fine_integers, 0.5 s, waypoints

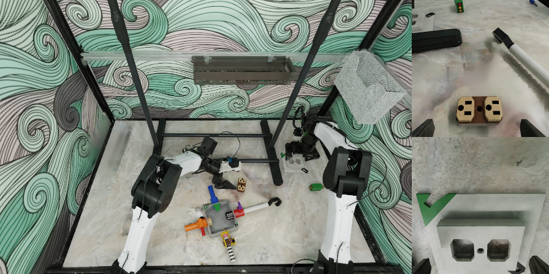R 468 -366 38, 0 1 -100, -7 -100 -1, 87. L 356 -62 58, -21 -85 -48, -97 24 0, 80. Camera -52 74 844, 63 -1 -78, -1 -100 1
46755,-36587,3820,-31301,1050,39,8655,35623,-6233,5843,13361,-17106,7977,7955

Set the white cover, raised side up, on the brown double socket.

46804,-36468,1877,-31340,1088,10,8699,35635,-6242,5900,13387,-17144,7964,8012
